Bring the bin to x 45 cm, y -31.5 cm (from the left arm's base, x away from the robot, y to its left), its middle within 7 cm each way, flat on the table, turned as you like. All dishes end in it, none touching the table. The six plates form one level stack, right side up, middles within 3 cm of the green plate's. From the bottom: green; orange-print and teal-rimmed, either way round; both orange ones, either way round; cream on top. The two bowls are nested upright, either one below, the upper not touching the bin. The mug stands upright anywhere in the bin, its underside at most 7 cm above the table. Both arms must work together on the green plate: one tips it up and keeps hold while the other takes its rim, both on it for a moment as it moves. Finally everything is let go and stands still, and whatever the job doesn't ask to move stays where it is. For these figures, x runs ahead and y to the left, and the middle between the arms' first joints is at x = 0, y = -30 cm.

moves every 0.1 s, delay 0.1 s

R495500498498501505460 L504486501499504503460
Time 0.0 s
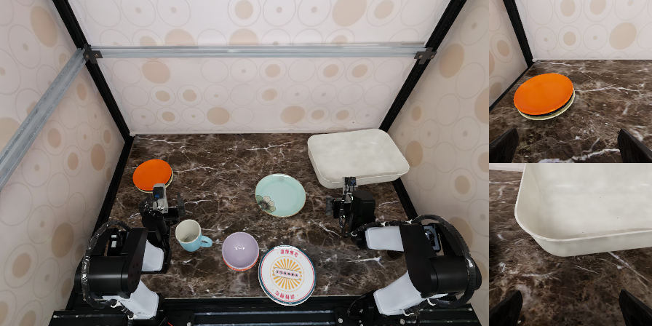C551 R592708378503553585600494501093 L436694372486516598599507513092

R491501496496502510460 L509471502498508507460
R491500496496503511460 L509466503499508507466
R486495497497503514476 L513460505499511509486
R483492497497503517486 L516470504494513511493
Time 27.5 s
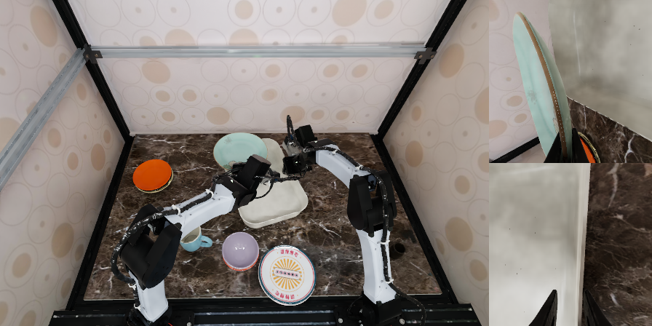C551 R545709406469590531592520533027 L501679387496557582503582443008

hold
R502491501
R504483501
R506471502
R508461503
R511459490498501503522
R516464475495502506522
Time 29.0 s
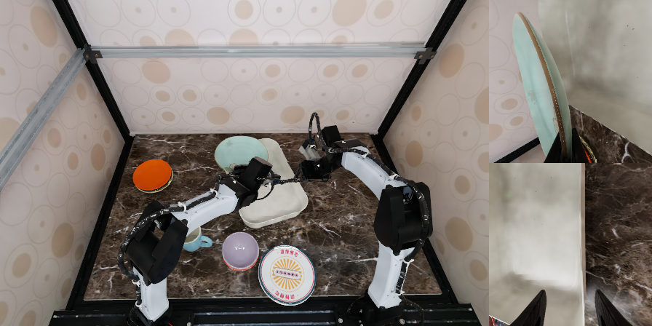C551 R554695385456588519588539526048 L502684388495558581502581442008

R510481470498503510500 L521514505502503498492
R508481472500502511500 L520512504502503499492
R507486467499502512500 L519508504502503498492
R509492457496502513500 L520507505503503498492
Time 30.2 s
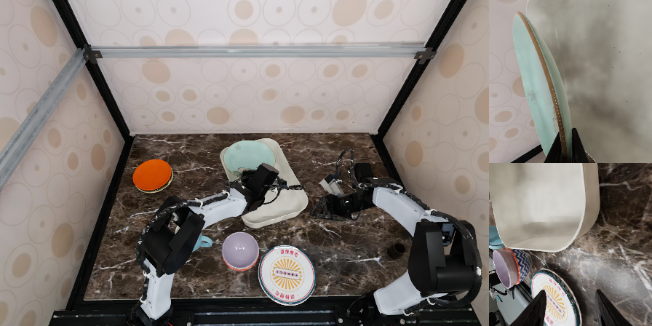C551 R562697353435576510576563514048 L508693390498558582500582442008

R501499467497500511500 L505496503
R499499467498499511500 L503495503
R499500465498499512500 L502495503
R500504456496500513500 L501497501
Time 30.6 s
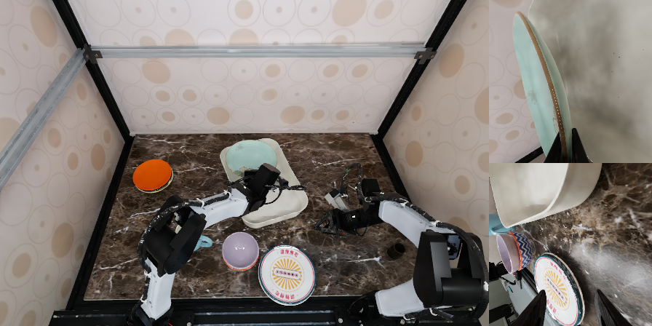C551 R563701342429570506570570510048 L510692390499557582500582443008

R499501466496500511500
R498501466496499511500
R498502465496499511500
R499505460495499512500
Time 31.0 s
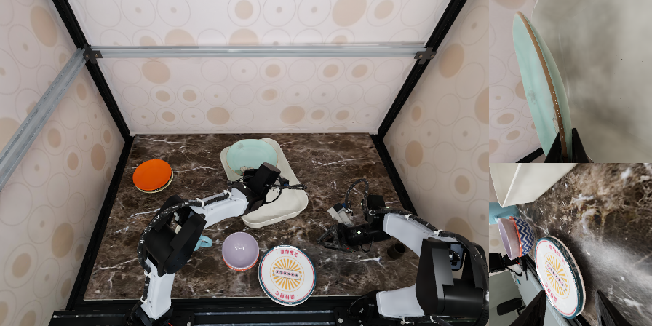C551 R564705330423563504563577506048 L510692391499557582500582443008

R498502463496499511500
R497497476498499509500
R496496479498499508500
R497496481498500507500
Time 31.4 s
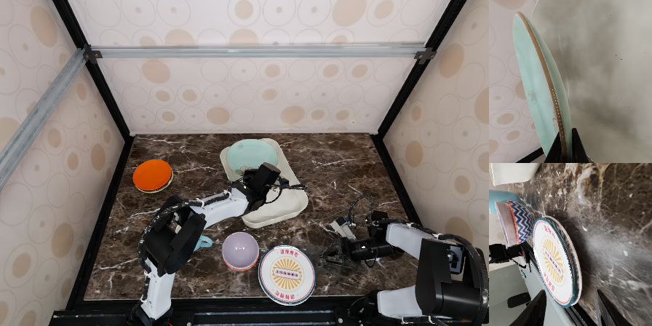C551 R565708321419558502558581504048 L510692391500557582500582443008

R497497479496500507500
R497497480495500507500
R497496482495500507500
R497496483495501507500
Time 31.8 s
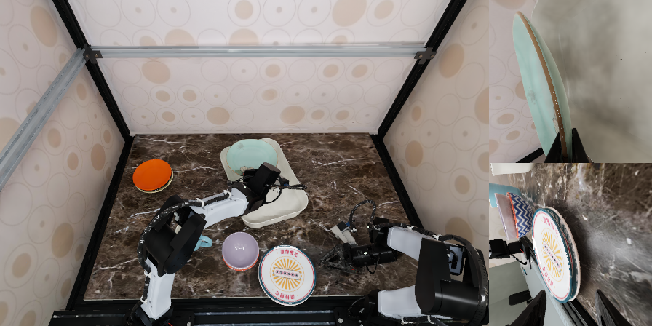C551 R565710318417556501556583505048 L510692391500557582500582443008

R497496483495501507500
R496496483495501506500
R496495484494501506500
R496494487494501506500
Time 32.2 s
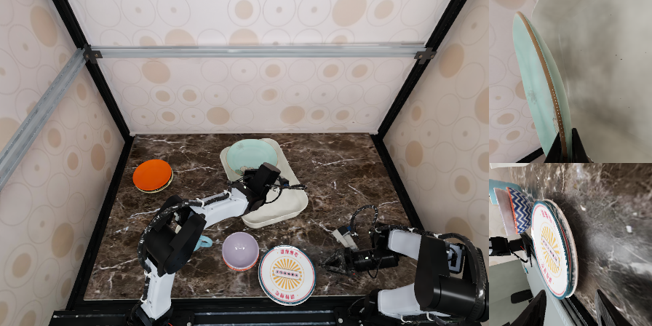C551 R565711315416554501554584505048 L510692391500557582500582443008

R496493490494501505500
R496492491495501505500
R496492491495501505500
R496492491495501505500
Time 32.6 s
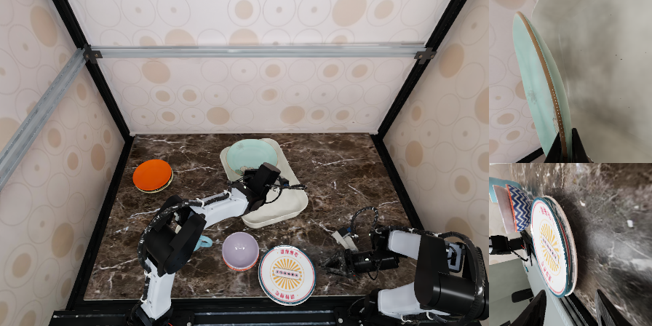C551 R565711314415553501553584505048 L510692391500557582500582443008

R496493492495501504500
R497495493495501503500
R498497496497501502500
R499498498
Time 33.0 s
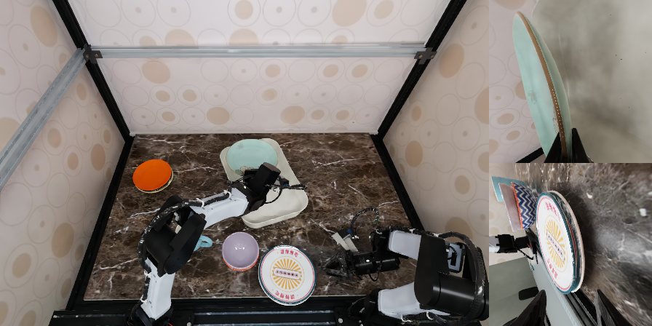C551 R564710312414550500550586502048 L510692391500557582500582443008

hold
hold
hold
hold
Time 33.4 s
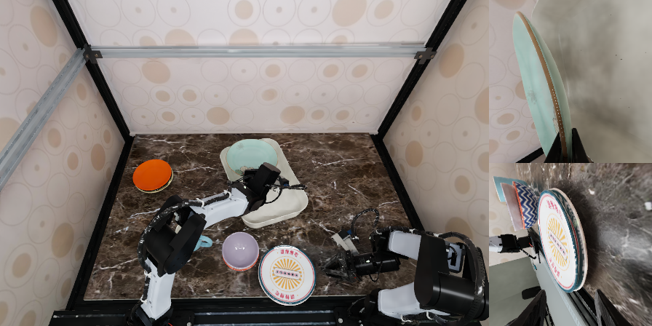C551 R564709311413549499549587500048 L510692391500557582500582443008

R496506502 L501515502
R492511502 L503529504500501500492
R491512503 L504534504
R491511506 L505547505500502501492
R491509510 L504554504499503501492
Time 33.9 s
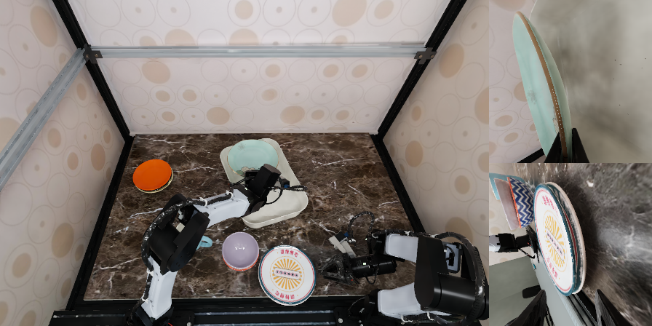C551 R562711310413549498549587499048 L512696392500556583501583444008

R491508509 L505551505500503501492
R490505509 L504544504500503500492
R489503509 L504535505501503499492
R488501509 L502526504502502499492
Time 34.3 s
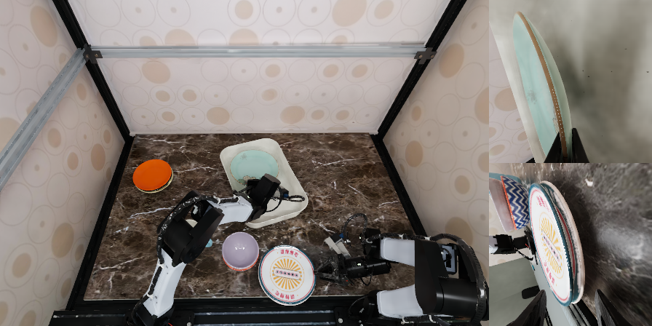C551 R559714310413550498550587499048 L513709392501558581498581442008

R488501509 L502522503502502499492
R487500510 L499522502
R487500510 L498523500
R491499511502502501500 L497520500500500500514
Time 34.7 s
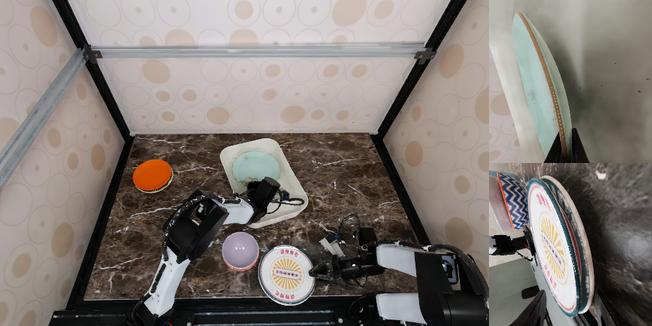C551 R555714310414550497550586498048 L515714393503557582498582443008

R495499511502502501500 L496516500500500501512
R497499510502502501460 L496511497500500501520
R498500508503501501460 L493513491497500503510
R498500507503500501473 L491512484495501504514
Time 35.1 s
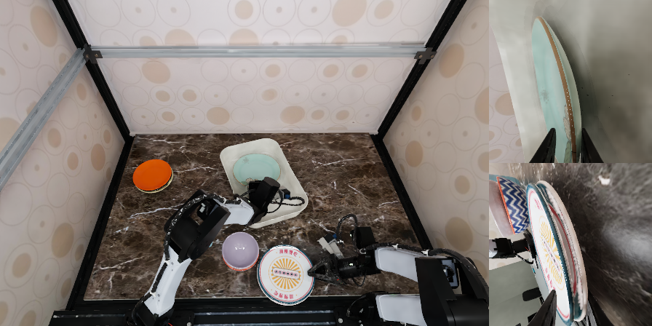C551 R554714310414550498551586497028 L516712395505553585501585447024

R500502507503500499489 L490509479494501505509
R500502507503500499490 L489501472494501505505
R500502506503500499490 L491491467495501504500
R505500506503500499490 L492481471494494503490
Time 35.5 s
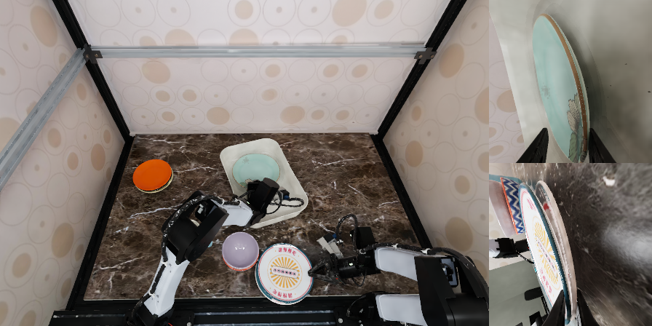C551 R553714311413549498549587497012 L515710393504552585501585448038

R510498506503500499490 L490478478493487503490
R509494505 L480480487491481504494
R507491505503499498490 L470486489488478506500
R503491504503498498490 L466502485486481509500
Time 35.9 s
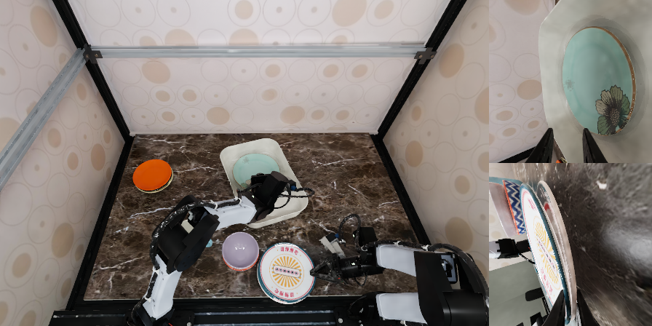C551 R555714311412548499548587497012 L517693391498548588513587452028

R504476502503503499490 L450506485485481510500
R506460500503508500490 L435505486484479510500
R507448501503511501490 L430507487485481510500
R505443501501513504490 L429507490487483509500
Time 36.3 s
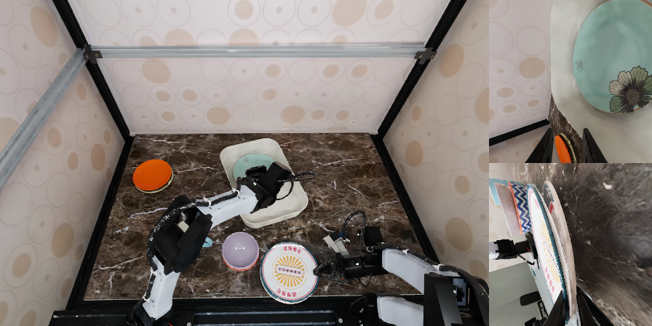C551 R557709311415553504553585499011 L508686391482552584522585452028

R500438501498512509490 L434512488488486509500
R497448499497509510490 L451519485488491509500
R495446502498509511490 L452528483487493509500
R495441506500510511490 L449534482486493509500
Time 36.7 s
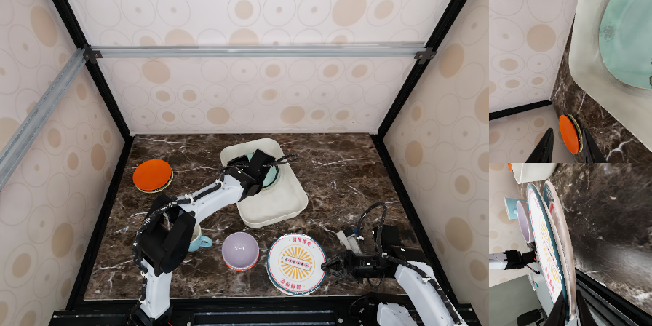C551 R560698311418556515555583493011 L493680394471551581530585457028

R496434511503512511490 L443535483486493509500
R496441512505509510490 L453530485488494508500
R494441517506510511490 L456529485489495507500
R492442521505511511490 L456530485489496507500
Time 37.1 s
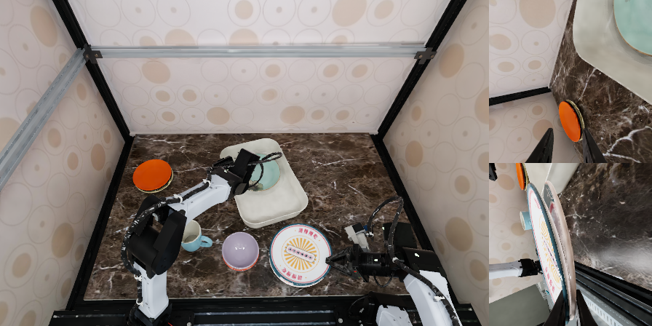C551 R561687312420555523553584486011 L480682393463553577532585457028

R491436526507513510490 L451534484489495507500
R491439526511510509490 L458533485488496507500
R489440536514512509490 L459534485489496506500
R487443544515514508490 L459536484489497506500
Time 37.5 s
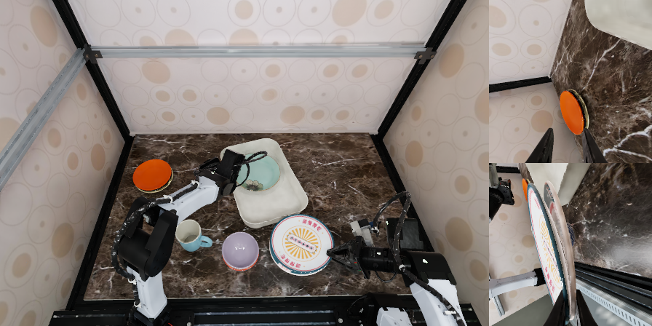C551 R559678315422555531548583473011 L468684393457552574534585460028

R485440552517516507490 L453540483489496506500
R489441547520513508490 L463536484489498505500
R493441542523510508490 L479531486489500504500
R495442535525506508490 L492526486489503503500
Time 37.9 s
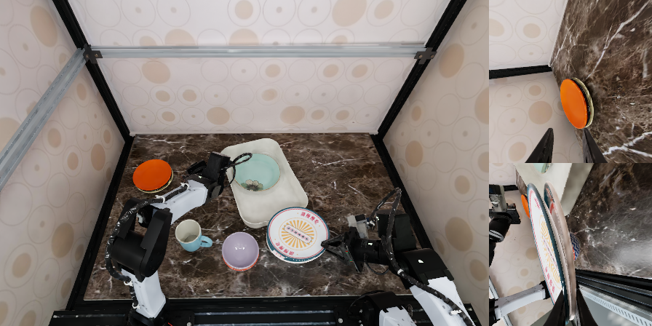C551 R557677321427558536545580461011 L456687393451550571535586463028

R488441543527508508490 L483532484489502503500
R481439553528510508490 L469540482489500504500
R482439550528509508490 L472542482487500504500
R488438545528507509490 L481537484487501503500
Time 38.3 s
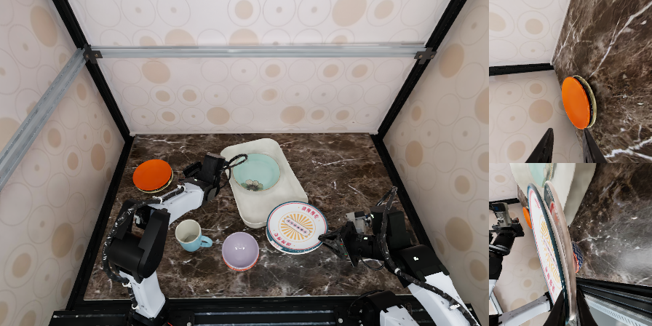C551 R555678326431560540544579457011 L451689392449548571535587465028

R493437537529506510490 L495530487488503502500
R493434532530503510490 L499530486487504502500
R486433543531507510490 L485538484487502502500
R486434541530506510490 L485539483487502503500
